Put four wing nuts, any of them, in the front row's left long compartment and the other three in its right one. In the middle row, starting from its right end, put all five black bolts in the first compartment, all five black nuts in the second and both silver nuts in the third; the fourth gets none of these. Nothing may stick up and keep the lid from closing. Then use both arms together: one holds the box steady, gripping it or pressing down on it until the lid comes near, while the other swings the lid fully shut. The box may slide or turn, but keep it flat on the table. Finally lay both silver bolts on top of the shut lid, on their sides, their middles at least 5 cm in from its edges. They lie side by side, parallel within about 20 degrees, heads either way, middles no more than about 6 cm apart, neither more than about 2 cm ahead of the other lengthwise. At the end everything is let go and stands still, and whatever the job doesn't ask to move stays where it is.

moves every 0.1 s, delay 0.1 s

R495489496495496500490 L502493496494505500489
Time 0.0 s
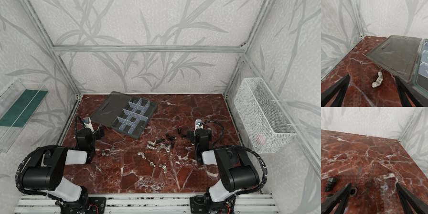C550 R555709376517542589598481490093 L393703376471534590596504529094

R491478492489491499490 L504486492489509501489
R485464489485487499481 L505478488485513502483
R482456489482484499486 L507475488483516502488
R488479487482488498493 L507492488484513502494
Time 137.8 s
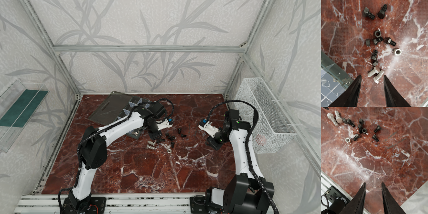C550 R559688343473592528572499570031 L494702362524596512537503407044

L521474472502510495500
L521482475502510495500
L521490478501510496500
L523496479501511495500
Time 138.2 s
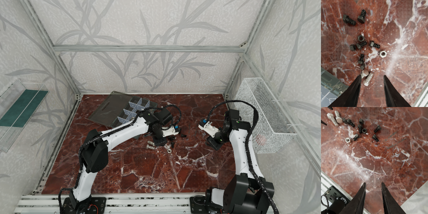C550 R559688343473592528572499570031 L501703352524597508528501404044

L521503486501510495500
L516510494500508497500
L511513501500506498500
L510513504500506498500
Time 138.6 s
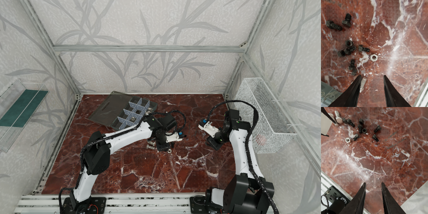C550 R559688343473592528572499570031 L505707348525597506521501402044

L508509504500505497500
L508505503500504497500
L507503503500503497500
L507503503500503497500
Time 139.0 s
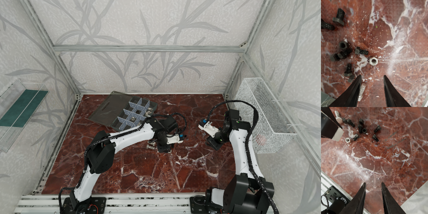C550 R559688343473592528572499570031 L506711348524597505518500402044

L507503502500503497500
L506503502500503497500
L506503502500503498500
L506501502500503498500
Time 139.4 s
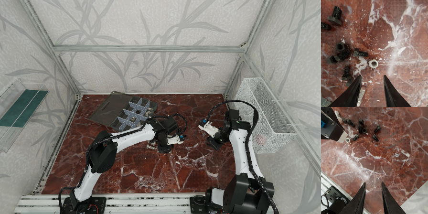C550 R559688343473592528572499570031 L507714348524597504518500402044

L505498502500503497500
L506495502501503497500
L506493502501502497500
L505493501501502497500
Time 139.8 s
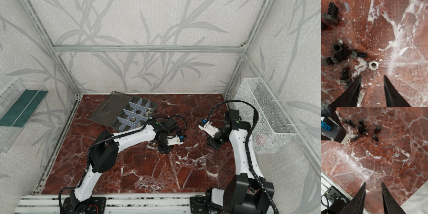C550 R559688343473592528572499570031 L507715348524597504518500402044

L505493501501502497500
L505493501501502497500
L505492501501502497500
L505492501501502497500
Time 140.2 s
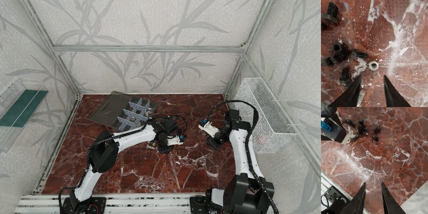C550 R559688343473592528572499570031 L507716348524597504518500402044

L504492501501502497500
L506496501500503497500
L507501501500503497500
L508505500500504497500
L508509500500504498500
